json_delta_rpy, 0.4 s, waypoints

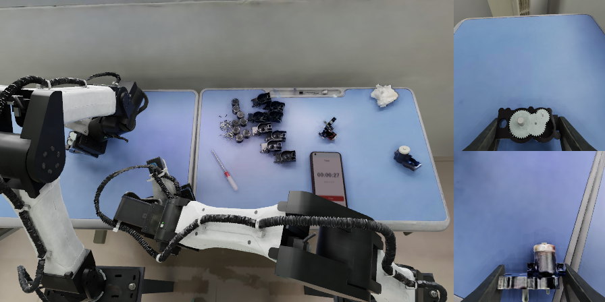R 198 155 25, 57 21 -79, 35 -94 1, 61. L 342 416 36, -1 86 -51, 100 -1 -3, 60. Camera 4 -7 711, 41 4 -91, 2 -100 -4

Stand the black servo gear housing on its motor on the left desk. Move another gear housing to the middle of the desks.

{"right": {"position": {"x": 2.3, "y": 1.1, "z": -0.5}, "rotation": {"roll": 0.6, "pitch": -1.3, "yaw": -0.5}, "grip": 0.54}, "left": {"position": {"x": 2.3, "y": 2.7, "z": -0.3}, "rotation": {"roll": 2.3, "pitch": -1.3, "yaw": -0.5}, "grip": 0.54}}
